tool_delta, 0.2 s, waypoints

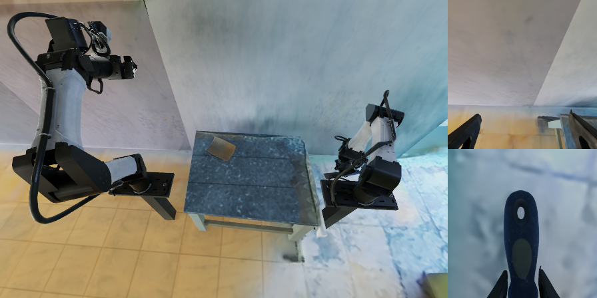R 625 1041 536, 39 92 -1, 10 -5 -99, 31. L -357 370 593, 6 55 83, 100 -1 -7, 92. Camera 1077, -4 82 57, 100 5 0

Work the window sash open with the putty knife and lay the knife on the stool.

R521477458506509494469 L500500500
